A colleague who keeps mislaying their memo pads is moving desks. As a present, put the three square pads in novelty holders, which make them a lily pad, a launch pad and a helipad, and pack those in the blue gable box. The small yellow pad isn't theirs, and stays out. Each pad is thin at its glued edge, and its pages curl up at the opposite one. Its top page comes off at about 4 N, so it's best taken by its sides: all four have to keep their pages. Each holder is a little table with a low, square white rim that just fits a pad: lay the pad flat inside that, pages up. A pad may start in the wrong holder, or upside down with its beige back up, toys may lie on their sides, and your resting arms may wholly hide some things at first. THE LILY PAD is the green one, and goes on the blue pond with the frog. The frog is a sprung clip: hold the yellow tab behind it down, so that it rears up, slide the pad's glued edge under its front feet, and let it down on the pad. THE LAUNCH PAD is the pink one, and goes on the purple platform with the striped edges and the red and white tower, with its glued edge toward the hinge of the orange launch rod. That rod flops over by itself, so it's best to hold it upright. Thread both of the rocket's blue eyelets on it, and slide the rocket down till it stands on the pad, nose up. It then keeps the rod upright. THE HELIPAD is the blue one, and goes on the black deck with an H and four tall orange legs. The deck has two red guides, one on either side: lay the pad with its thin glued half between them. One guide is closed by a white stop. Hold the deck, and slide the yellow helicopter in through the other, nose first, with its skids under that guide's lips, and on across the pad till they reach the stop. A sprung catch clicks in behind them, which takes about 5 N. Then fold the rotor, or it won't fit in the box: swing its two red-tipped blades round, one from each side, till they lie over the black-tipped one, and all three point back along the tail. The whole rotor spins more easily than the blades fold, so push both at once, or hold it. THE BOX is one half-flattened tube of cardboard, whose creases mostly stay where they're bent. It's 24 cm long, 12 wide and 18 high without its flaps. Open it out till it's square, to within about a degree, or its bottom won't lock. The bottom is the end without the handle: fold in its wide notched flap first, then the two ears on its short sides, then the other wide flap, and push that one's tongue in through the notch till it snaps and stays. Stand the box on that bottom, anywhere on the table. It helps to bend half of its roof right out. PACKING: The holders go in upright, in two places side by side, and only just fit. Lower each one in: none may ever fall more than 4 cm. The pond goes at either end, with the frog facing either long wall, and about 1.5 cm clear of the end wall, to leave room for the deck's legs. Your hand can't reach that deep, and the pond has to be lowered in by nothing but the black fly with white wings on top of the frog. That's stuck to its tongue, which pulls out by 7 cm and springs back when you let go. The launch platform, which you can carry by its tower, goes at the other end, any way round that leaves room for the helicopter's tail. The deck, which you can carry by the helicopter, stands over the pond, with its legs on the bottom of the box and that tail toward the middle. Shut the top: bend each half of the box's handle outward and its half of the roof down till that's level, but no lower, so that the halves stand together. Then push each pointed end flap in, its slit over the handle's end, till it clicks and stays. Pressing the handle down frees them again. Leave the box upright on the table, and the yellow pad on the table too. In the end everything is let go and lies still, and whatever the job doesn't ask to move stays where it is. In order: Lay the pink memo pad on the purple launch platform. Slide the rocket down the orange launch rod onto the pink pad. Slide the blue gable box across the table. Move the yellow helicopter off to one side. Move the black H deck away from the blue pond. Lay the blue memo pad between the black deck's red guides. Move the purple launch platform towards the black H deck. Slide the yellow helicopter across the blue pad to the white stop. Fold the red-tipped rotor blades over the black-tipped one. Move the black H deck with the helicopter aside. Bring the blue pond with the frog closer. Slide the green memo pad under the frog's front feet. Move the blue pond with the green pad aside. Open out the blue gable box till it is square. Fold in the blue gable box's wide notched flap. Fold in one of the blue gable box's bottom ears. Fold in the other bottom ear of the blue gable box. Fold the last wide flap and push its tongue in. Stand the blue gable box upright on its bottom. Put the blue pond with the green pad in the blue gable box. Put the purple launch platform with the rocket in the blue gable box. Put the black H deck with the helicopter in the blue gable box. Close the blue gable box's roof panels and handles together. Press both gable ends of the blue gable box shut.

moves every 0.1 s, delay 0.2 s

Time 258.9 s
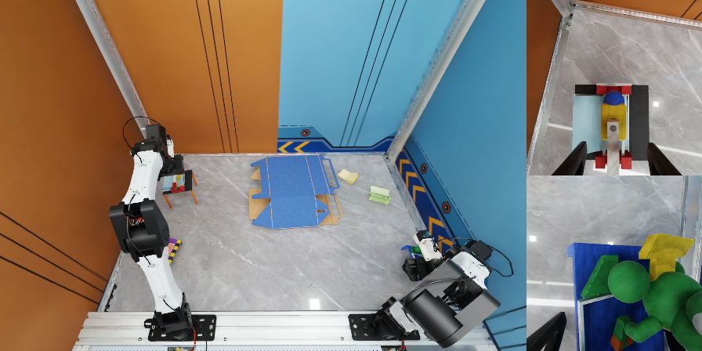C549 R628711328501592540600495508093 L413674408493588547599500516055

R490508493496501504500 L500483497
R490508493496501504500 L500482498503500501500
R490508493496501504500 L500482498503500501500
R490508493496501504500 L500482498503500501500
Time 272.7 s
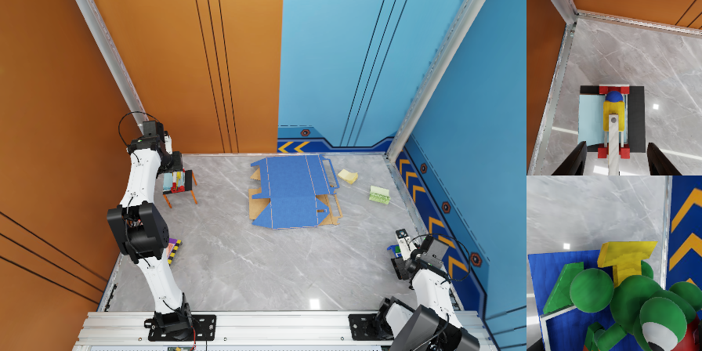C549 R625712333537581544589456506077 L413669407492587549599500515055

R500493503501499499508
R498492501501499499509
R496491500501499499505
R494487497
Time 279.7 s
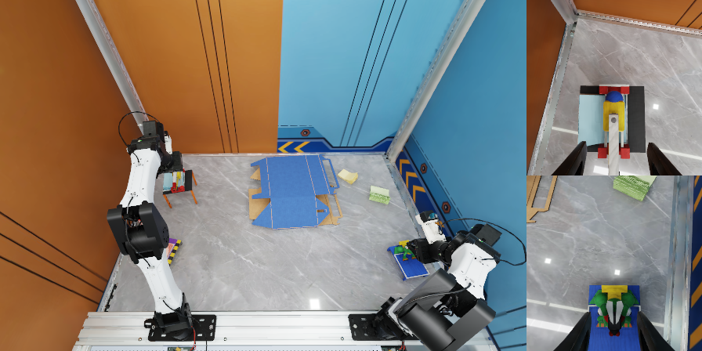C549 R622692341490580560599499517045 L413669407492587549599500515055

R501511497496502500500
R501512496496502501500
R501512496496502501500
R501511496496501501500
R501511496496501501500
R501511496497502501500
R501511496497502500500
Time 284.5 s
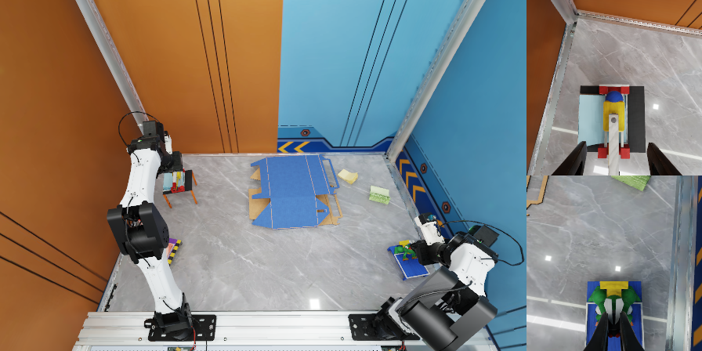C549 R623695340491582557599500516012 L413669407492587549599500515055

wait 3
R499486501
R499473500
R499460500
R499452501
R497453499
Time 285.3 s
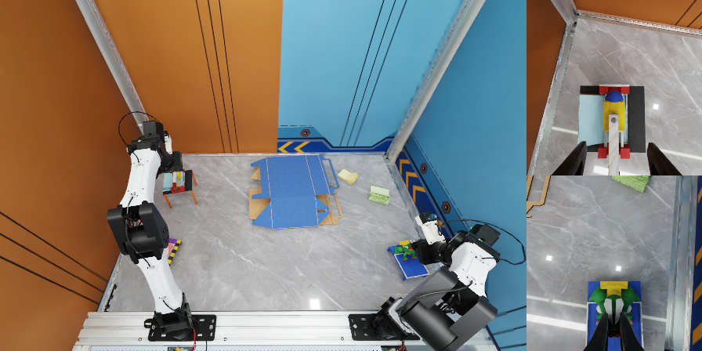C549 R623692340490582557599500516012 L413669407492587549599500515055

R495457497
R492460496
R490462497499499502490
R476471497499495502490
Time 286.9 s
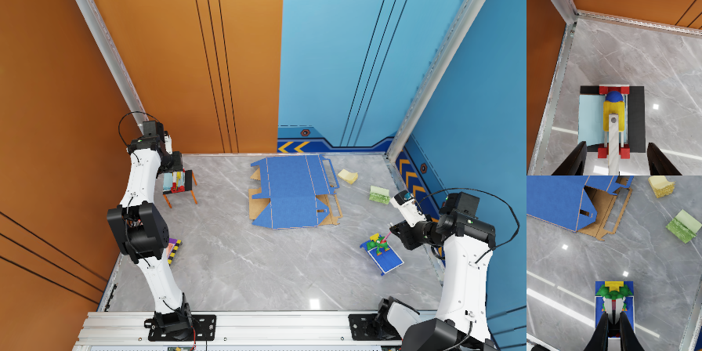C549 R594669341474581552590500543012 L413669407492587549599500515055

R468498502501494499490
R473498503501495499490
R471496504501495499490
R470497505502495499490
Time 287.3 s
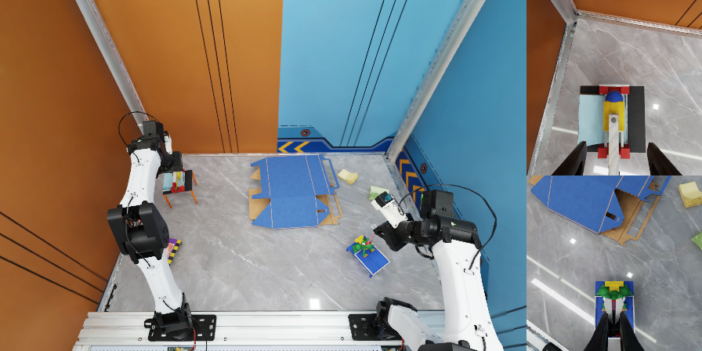C549 R581669341468582548584501554012 L413669407492587549599500515055

R474497505502496499490
R472497506502496499490
R469495507503495499490
R473496508503496499490
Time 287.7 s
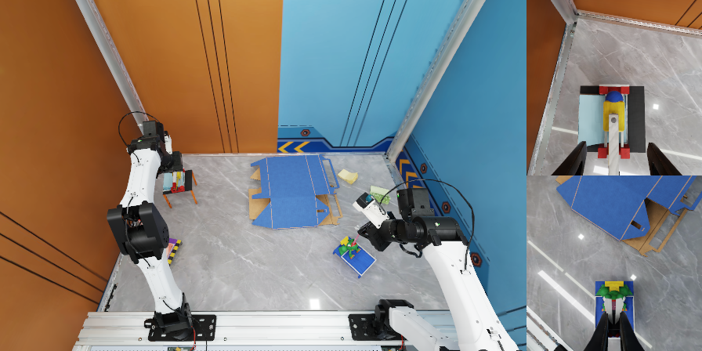C549 R570669340463582543578502563012 L413669407492587549599500515055

R471495509503495500490
R469494511504495500490
R472493511504495500490
R468490511505494500490
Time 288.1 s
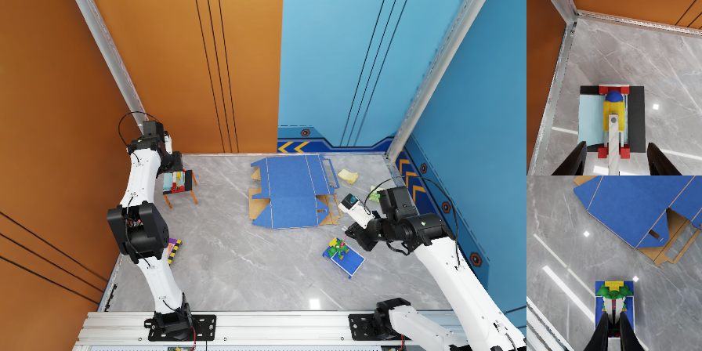C549 R560670340459583538571503570012 L413669407492587549599500515055

R465487512506494501490
R470485513507495501490
R465485513507494502490
R463485514507494502490
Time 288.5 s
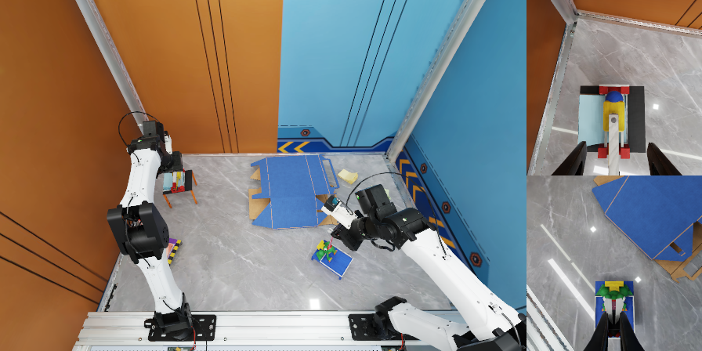C549 R549672339456584532563503577012 L413669407492587549599500515055

R468485514507495502490
R465486513507494503490
R468487513507494503490
R472487513506495503490
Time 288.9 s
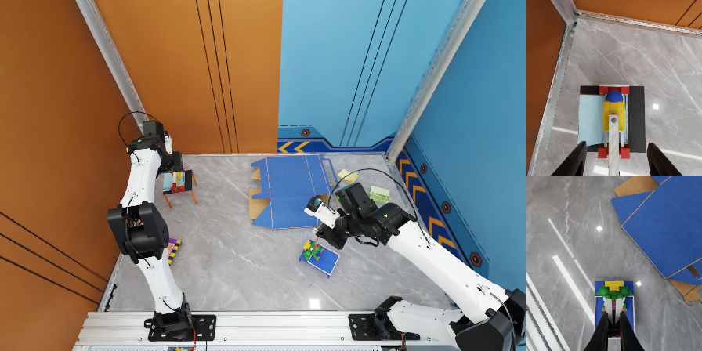C549 R538672340454584528556503583012 L413669407492587549599500515055

R478493512506497503490
R485497511506499503490
R489501509506499503490
R493507508505500502490
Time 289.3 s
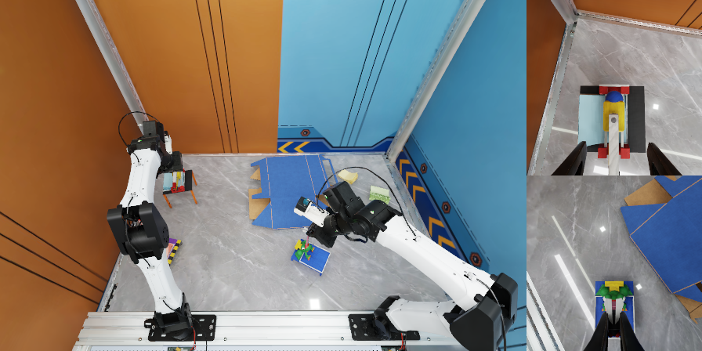C549 R531673341452584526551503586012 L413669407492587549599500515055

R496507507504501501490
R496504507504501501490
R496501508505501502490
R496501507504501501490
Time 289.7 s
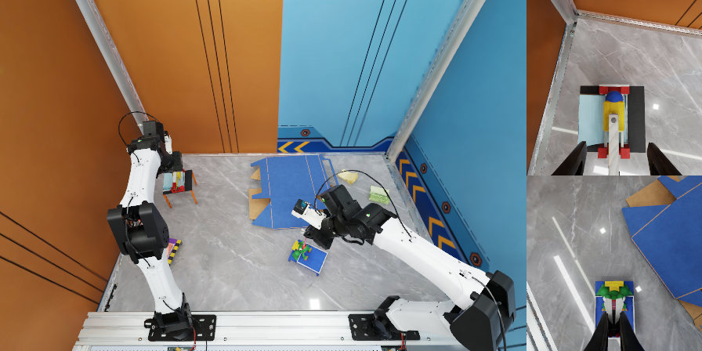C549 R530676341451583526550502587012 L413669407492587549599500515055

R497503506504501501490
R497503506504501501490
R498504506504501501490
R498500506503500501490
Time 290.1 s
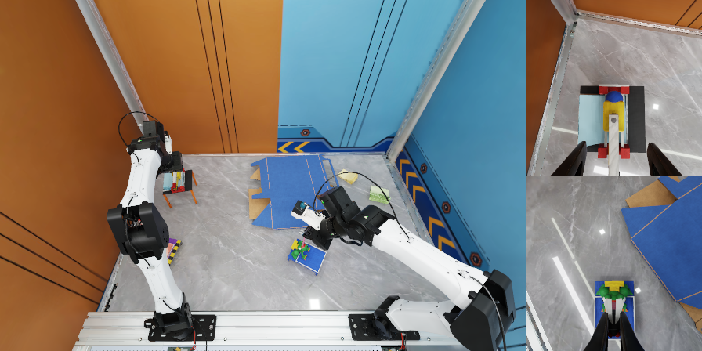C549 R530678342450583527550502587012 L413669407492587549599500515055

R498497506504501501490
R498495506504501501490
R498495506503500501490
R498496505503501501490
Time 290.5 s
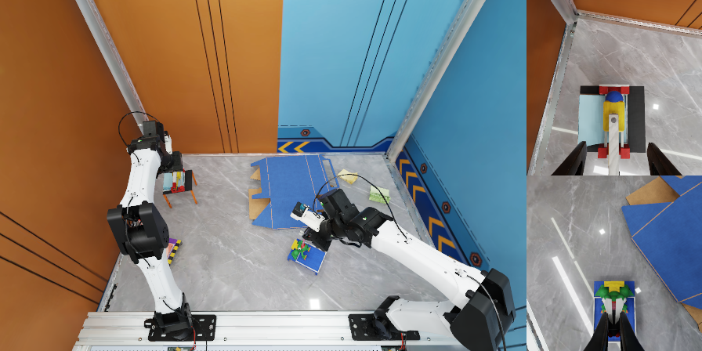C549 R529680342450582527550502587012 L413669407492587549599500515055

R498495505503501501490
R498496505503500501490
R499496505503500501490
R499496505503500501490
R498496505503500501490
R498496505503500501490
R498496504503500501490
R498496505503500501490
R498496505503500501490
R498496505503500501490
R498496504503500501490
R498496504503500501490
R498496504
R499497504
R499497504
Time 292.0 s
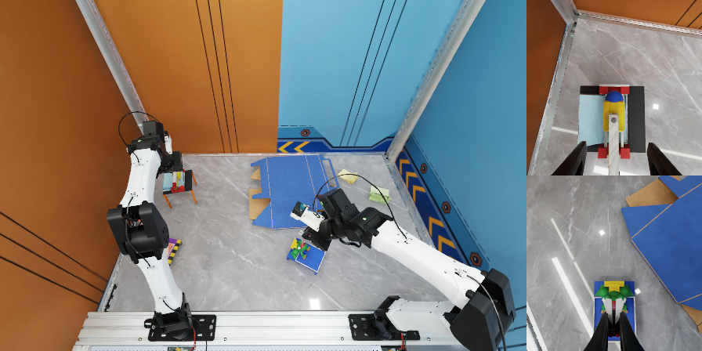C549 R529680342450582528550501587012 L413669407492587549599500515055

R499497504
R499497504
R499497504
R500497504
R500497503
R500497503
R499497503502500500523 L504497498503507498495
R500497503502500500523 L508493496505515496495
R500497503502500500518 L517491490508521494490
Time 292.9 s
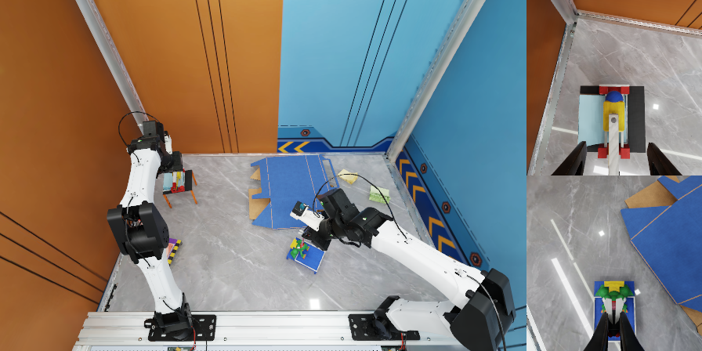C549 R529680342450582528550501587014 L413669407492587550599500515055

R500498503 L525485485511524494492
R500497502 L536481481513526493490
R500498502 L543481481515527493492
R500498502 L535484488512521495495
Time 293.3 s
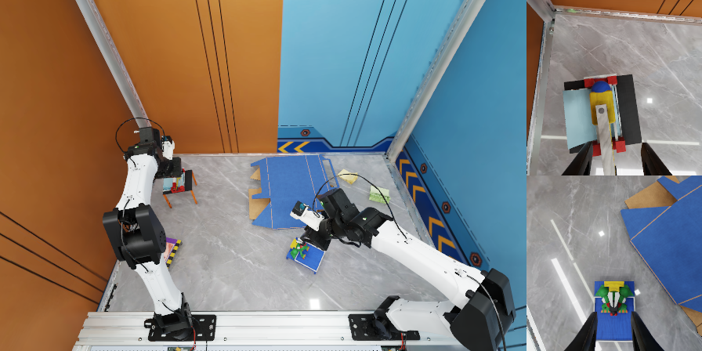C549 R529680342450582528550501587033 L417671403506586551600494499043

R500498503 L536490487511519495492
R500498503 L538493486511518495493
R501498502 L543497480510519494500
R504494504501506499509 L546494479511519494493
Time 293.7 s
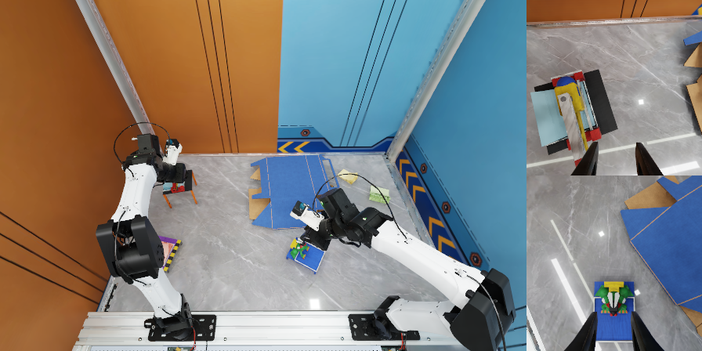C549 R529679342449582528550501587033 L425670397520581556598489481033

R507489506501511499509 L546492481512519495495
R510485508500515499505 L547494480511519495500
R508484506501512500500 L535493486509514496500
R513483510501513500509 L534494486509513495495
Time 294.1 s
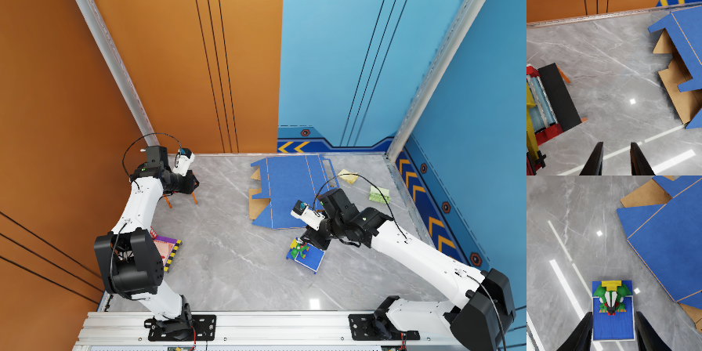C549 R530680343452582530554501584041 L438672390533576556592486465026

R520486513501514500509 L535496483509513495495
R525486516501517500505 L543499477509516494495
R521486514501514500500 L534495483508513495500
R524488516502514500509 L534494485509513495495
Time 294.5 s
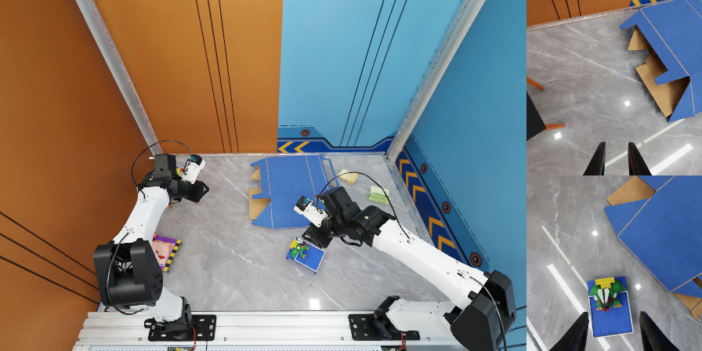C549 R533678345456583534563502577050 L448674384542573554587484453021

R529490519502514500509 L535496484509513495494
R536492523501516500505 L543500477509515495495
R528492516501512500500 L534497482507512495500
R527495515501511500508 L533496483508511495495
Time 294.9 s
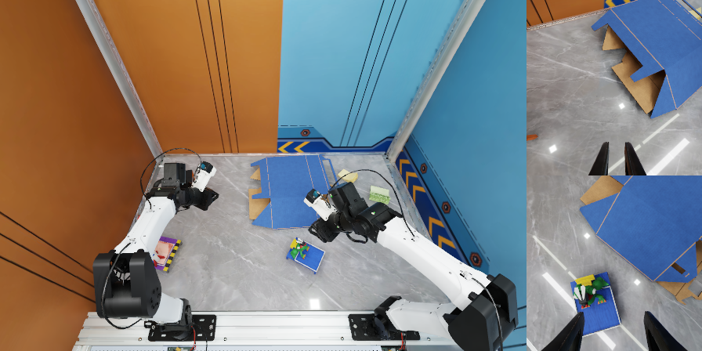C549 R541678351462583540574502567058 L458676379551569552581484443015

R529497517501511500508 L534497483508512494495
R535499522501512500505 L541501477508513494500
R527499517501509500500 L532498482506511494500
R525501517501507500507 L532496484507510494500
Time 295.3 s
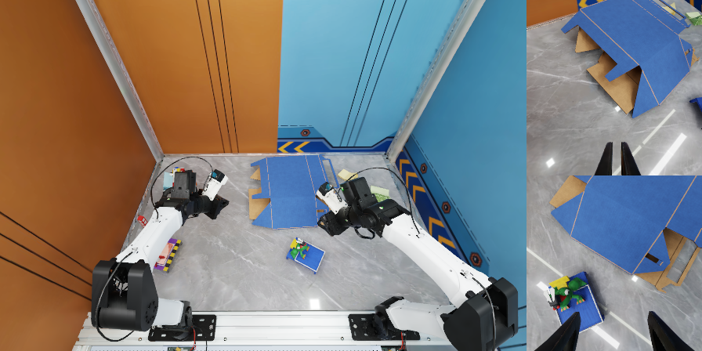C549 R551678357468584545583502556065 L468679372558565549573485433009

R526503519500507500507 L534496483508511493500
R531505523500509500500 L540500478508513493500
R524503519501507499500 L532498482506511494500
R522501520502506500506 L531497484507510493495
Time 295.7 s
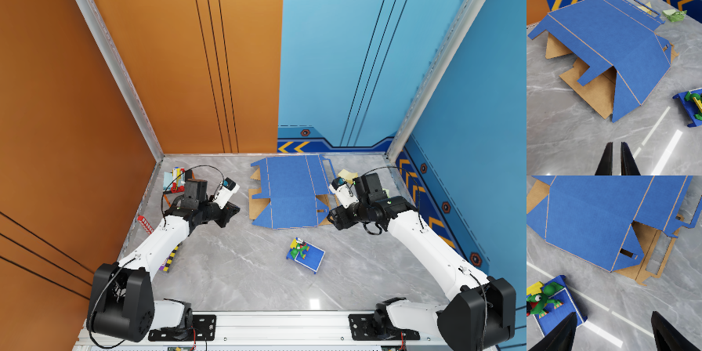C549 R561680362474584547589502546072 L478681367565561545565485425009

R525500522503506500506 L533497483507511493495
R532502526502508500500 L540501477507513492500
R525499522502506499500 L531498483506511493500
R523497523503506499507 L530498484507511493500
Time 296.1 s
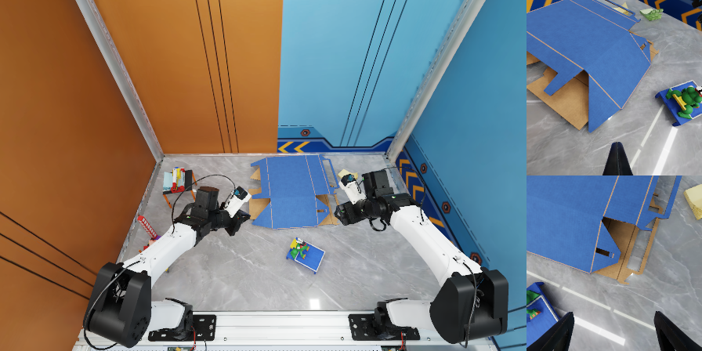C549 R570683367479585548593502537077 L488684361572557539555486418000

R525496525504506500507 L533499484507512493500
R533498529504508500500 L540505478507515492500
R527498523503507499500 L531505483505512494500
R525498524503506499507 L529505485505512493500
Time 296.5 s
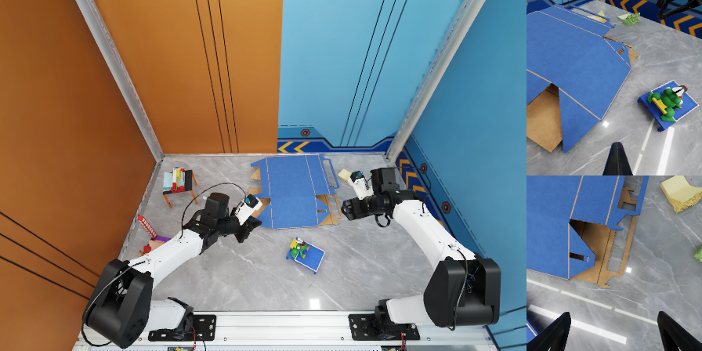C549 R578686373483586548596503528084 L498685355579552533545489411000

R527497526503507499507 L530502485506513493500
R534499530503509499500 L536506481507516492500
R540502531503512499500 L535508480507517492500
R540504530503512498500 L532507482508517492500
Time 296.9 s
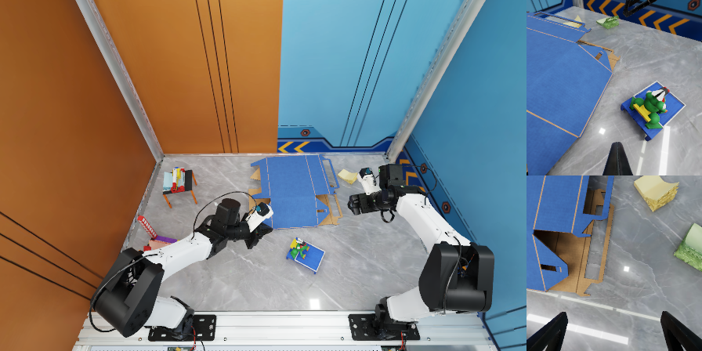C549 R587688379488586549598503520090 L507688350584548525534491406000

R539503530503513498500 L531505484509518491500
R540504531502515498500 L526502487509517492500
R541504531502516498500 L522502489508517492500
R541505529502516498500 L518498492509515492500
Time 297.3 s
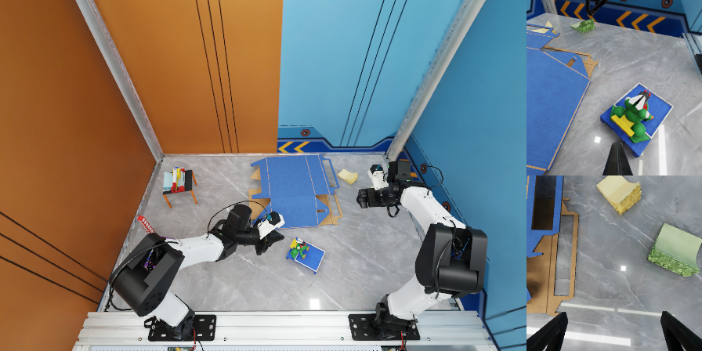C549 R599692386494587550600502508090 L517694346589543514519493402000

R530502521502512498500 L515493494508512493500
R526502518502513498500 L513490495507510493500
R523501517502513498500 L512488496506509494500
R524502518502513498500 L510491496505508495500
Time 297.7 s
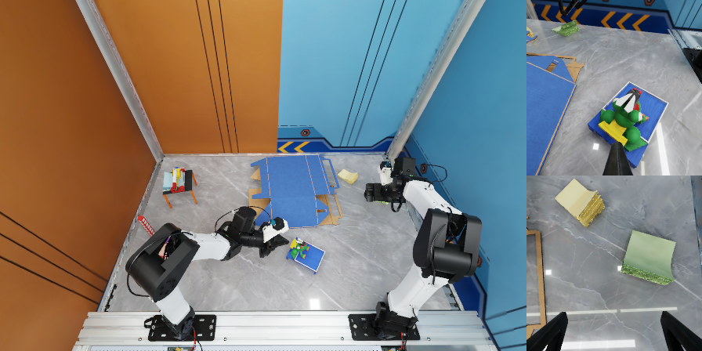C549 R609696393501587549600502494090 L520697344591540506509496400000

R524503516501513498500 L509494496504507496500
R521501513501511498500 L508495495504506496500
R518501511501511498500 L507495496503506496500
R515501510501511498500 L506494496503505497500
